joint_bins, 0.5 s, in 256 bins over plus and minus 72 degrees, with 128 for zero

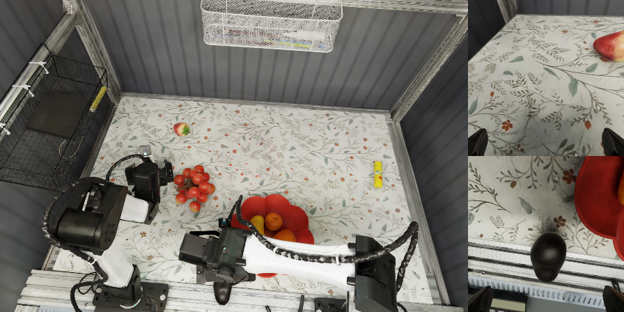R joints 80 105 85 -65 2 72, 65 49 114, 4 8 -100, 14 -99 -7, 95. L joints -4 100 25 48 -22 -4, 396 336 58, 85 31 -42, 29 -95 -10, 96. Camera -80 20 905, 53 3 -84, 8 -100 1

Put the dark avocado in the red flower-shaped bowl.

129 132 129 130 127 132 252 128 128 128 128 128 128 253
